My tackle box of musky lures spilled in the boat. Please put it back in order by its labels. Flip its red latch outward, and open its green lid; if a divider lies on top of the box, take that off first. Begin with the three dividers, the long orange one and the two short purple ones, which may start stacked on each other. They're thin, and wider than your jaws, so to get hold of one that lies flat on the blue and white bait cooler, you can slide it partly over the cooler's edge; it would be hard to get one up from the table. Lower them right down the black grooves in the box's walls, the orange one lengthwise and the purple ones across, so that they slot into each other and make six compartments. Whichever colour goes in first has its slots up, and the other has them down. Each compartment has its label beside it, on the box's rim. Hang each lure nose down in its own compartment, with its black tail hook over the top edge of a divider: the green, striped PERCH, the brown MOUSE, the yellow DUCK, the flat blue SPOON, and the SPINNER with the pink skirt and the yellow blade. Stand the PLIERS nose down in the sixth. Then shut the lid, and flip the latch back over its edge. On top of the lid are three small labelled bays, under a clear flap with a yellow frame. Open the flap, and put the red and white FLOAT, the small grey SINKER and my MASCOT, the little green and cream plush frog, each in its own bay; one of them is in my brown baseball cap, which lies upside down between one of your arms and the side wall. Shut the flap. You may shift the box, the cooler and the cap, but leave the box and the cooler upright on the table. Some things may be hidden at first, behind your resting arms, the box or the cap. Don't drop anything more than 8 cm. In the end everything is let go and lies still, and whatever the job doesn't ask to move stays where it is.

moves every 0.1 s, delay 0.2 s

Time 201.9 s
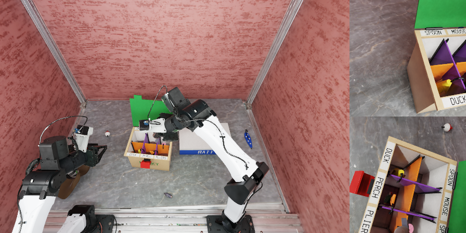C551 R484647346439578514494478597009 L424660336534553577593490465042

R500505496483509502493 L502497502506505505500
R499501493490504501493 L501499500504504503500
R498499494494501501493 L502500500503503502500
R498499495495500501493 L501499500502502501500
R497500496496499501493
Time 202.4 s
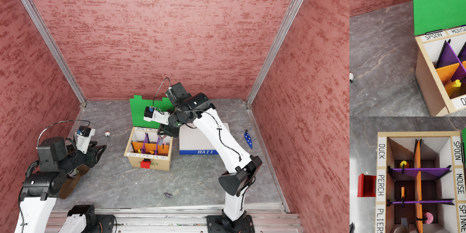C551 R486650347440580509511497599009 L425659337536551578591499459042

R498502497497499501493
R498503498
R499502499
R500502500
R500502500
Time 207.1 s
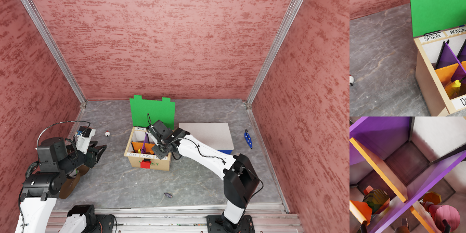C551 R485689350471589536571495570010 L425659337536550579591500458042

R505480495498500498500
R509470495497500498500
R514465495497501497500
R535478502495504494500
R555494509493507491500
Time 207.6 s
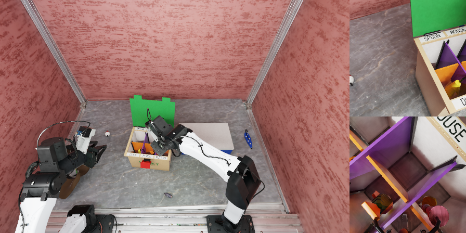C551 R483677351467586539572496570020 L425659337536550579591500458042

R577511513490511488500
R586519513489512488500
R589524504487511488500
R588527497486510489500
R586527490485510490500
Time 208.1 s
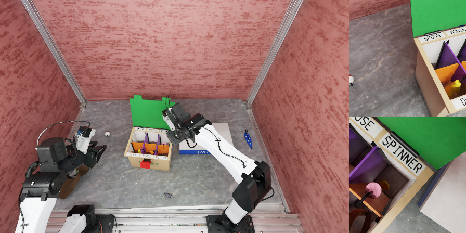C551 R509672359479588542583493556020 L425659337536550579591500458042

R584526484484510492500
R582526475483510493500
R580526468482511495500
R576527458481511496500
R572527452481511498500
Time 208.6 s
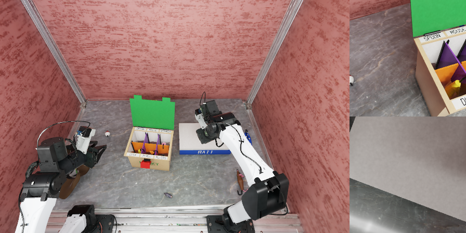C551 R544677357495593537592490537020 L425659337536550579591500458042

R566528443480511500500
R561528437480512502500
R552528430480513505500
R545528425480514507500
R529525432482511509500
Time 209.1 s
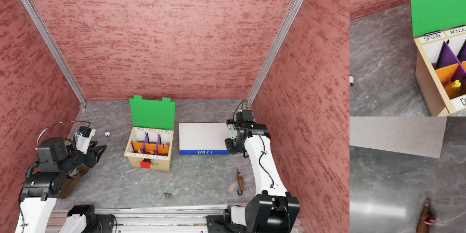C551 R575682340506597525599491513020 L425659337536550579591500458042

R516522441484508509500
R501518461487502509500
R493515474489498509500
R490512484491497508500
R490512486492497508500
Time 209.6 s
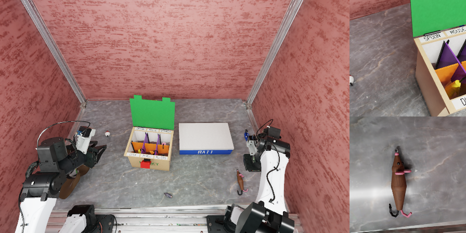C551 R587686324507598516600493499020 L425659337536550579591500458042

R490512486491498508500
R490512486491499508500
R492510488492499507500
R494507491494499505500
R497504495497500503500
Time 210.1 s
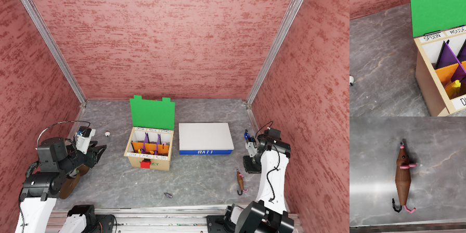C551 R585688322502599511600497501020 L425659337536550579591500458042

R498501498
hold
hold
hold
hold
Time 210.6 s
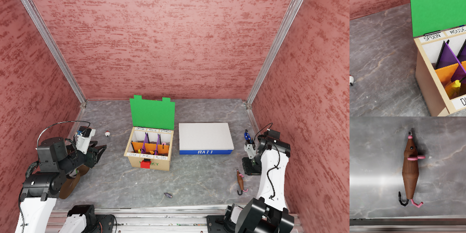C551 R584689320499600509600500502020 L425659337536550579591500458042

R503509506501501499540
R506519511502501498540
R507537514502502498525
R509548517502502498505
R508548515503502497500
R508542514504503497500
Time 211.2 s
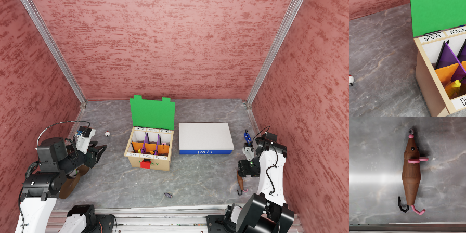C551 R584700320497600505600503501063 L425659337536550579591500458042

R508530515506502496500
R508522515506502495500
R507519515506501495500
R507520513505501496500
R505522511504501497500
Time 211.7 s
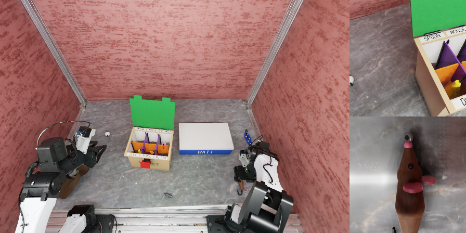C551 R585714321498600504600503499063 L425659337536550579591500458042

R504523509503501497500
R504517509503501497500
R504511509503501497500
R504504510504500497500
R503501508503500497500
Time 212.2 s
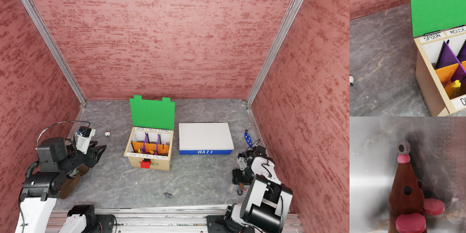C551 R585722321497600504600503498063 L425659337536550579591500458042

R503500507502500497500
R502500506502500498500
R502500505502500498500
R502500505
R502500504
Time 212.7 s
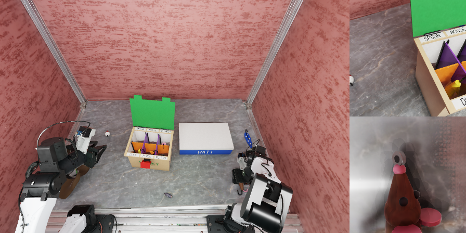C551 R585723322498600506600502499063 L425659337536550579591500458042

R501500503
hold
hold
hold
R501500499499500499495 L500500500500500500495
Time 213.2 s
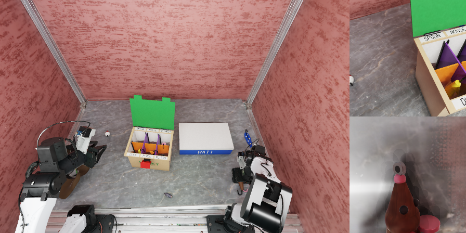C551 R585723323499600508600501499063 L425659337536550579591500458042

R501500499499500499495 L500500500500500501495
R500500499500500500490 L500500500500500501494
R500500499500500500490
R500500499500500500490
R500500499500500500490
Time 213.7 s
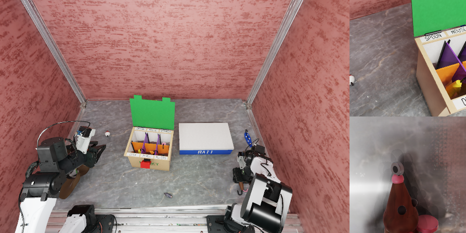C551 R585723323500600507600500498051 L425659337536550579591501458035

R500500500500500500490
R500500500500500500490
R500500500500500500490
R500500500500500500490
R500500500500500500490
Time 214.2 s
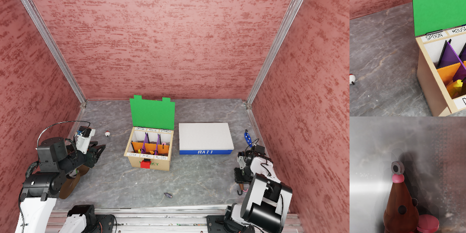C551 R585723323500600507600500498033 L425659337535550579591501459035

R500500500500500500490
R500500500500500500490
R500500500500500500495
R500500500500500500495
R499492497499500501495
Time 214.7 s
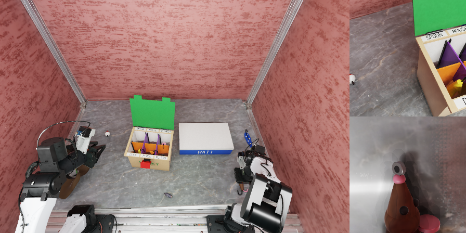C551 R585723323500600507600500498027 L425659337535550579591501459035

R498484495498500501505
R491470503500502504500
R487457514503503506500
R470453531505509513500 L511497504502508506500
R451457539505514521500 L522494508504515512500
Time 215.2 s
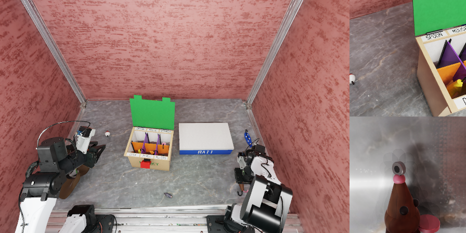C551 R584717323499600506600501497027 L425659337535550579591501459035

R434462539500518528500 L546491511510530522500
R426465536496521532500 L562489513515540530500
R422463530491522532500 L573489510521546533500
R420460526488523532500 L575489508525547533500
R418458518484522532500 L575491500528545530500
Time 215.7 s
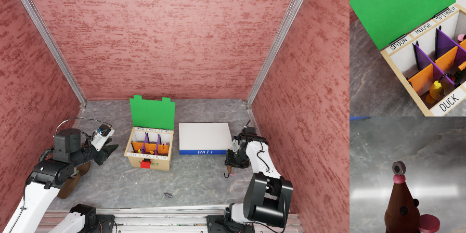C551 R563704339475596511595526484027 L445658340552557563563523426035

R418457513480522531500 L575491493529544527500
R417455504475520530500 L575492485530543524500
R417453500472519529500 L574495480530542521500
R418452492468517526500 L560498480525534516500
R420452487465515524500 L546498482521527512500
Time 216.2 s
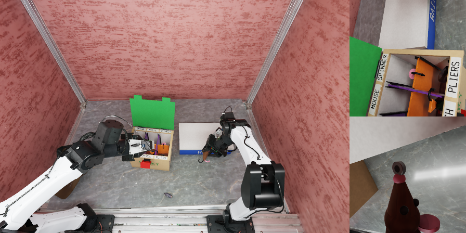C551 R533690346447585500577549458027 L478658335565563542497558419035

R434458486468512519500 L525495492515516506500
R448465486472510515500 L512493498510508502500
R470475490480508510500 L503493503506503500500
R483482494487506506500 L502494503504501499500
R492487497493504505500 L502494502503501499500
